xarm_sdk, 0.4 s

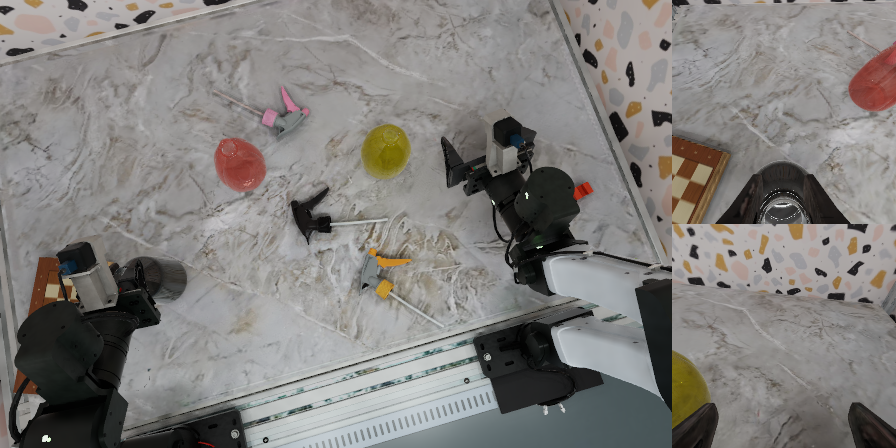R 357 -286 96, 96 8 -27, 10 -99 6, 92. L 283 283 138, 77 -6 -63, -7 -100 1, 29. Camera 155 0 764, 17 -4 -98, -27 -96 0
right.set_servo_cartesian([357.0, -286.1, 96.2, 166.5, -74.1, 18.8])
right.set_gripper_position(850)
left.set_servo_cartesian([283.3, 282.7, 138.2, 179.5, -50.9, -3.5])
left.set_gripper_position(265)

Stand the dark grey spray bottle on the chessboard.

left.set_servo_cartesian([286.2, 318.3, 200.9, 179.4, -51.3, 2.9])
left.set_gripper_position(195)
